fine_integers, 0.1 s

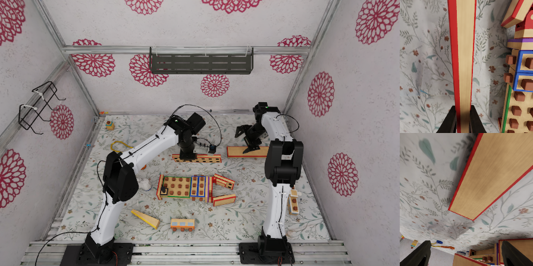R 452 -258 91, 8 41 -91, -91 -35 -24, 86. L 365 -22 125, 17 -15 -97, -98 9 -18, 16. Camera -130 -65 890, 63 1 -77, 0 -100 -1
45198,-25809,9150,-22915,14948,2225,8635,36502,-2161,12483,-20793,22994,-3525,1553

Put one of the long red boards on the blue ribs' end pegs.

45294,-28787,7797,-22452,17120,2559,8706,34152,669,9203,-21484,22737,-478,0
